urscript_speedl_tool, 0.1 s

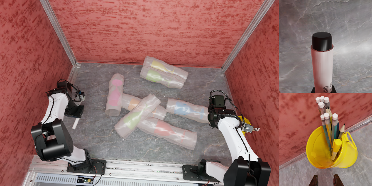R 487 774 308, 80 59 10, -29 54 -79, 21. L -346 843 375, 1 100 1, 98 -1 -21, 16. Camera 941, 0 85 53, 100 0 0

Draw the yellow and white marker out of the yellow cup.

speedl(in_tool([-0.004, -0.005, 0.000, 0.02, -0.02, -0.02]), a=5) # right
rq_move(201) # right
speedl(in_tool([0.011, -0.010, 0.038, 0.03, 0.08, -0.02]), a=5) # left
rq_move(255) # left
